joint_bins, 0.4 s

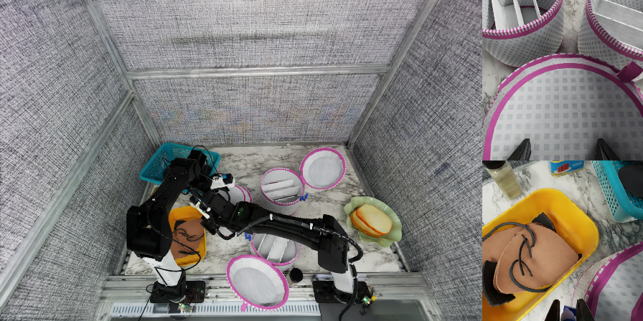R joints 68 116 101 -31 5 6, 226 202 173, 35 59 -73, 86 -51 0, 11. L joints -10 100 86 -69 43 80, 316 131 178, -5 -69 -72, -100 6 1, 51. Camera -104 47 903, 64 2 -77, 0 -100 -2

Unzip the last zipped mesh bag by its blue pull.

122 118 113 133 100 97 0 128 128 128 128 128 130 146
